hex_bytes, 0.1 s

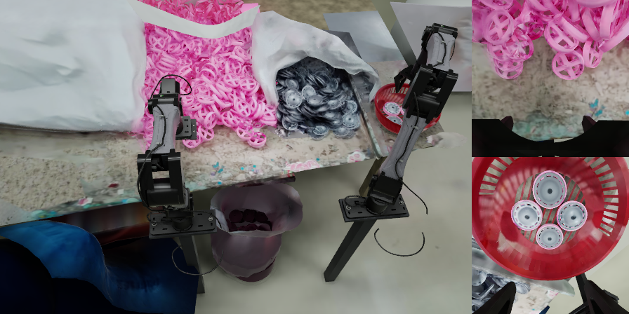R 607 914 924, -1 100 -2, 65 -1 -76, 79. L -187 925 745, -4 94 33, 100 1 9, 84. Camera 1064, 0 81 58, 100 0 0

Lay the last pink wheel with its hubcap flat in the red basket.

80080080080080080024F80080080080080080013A
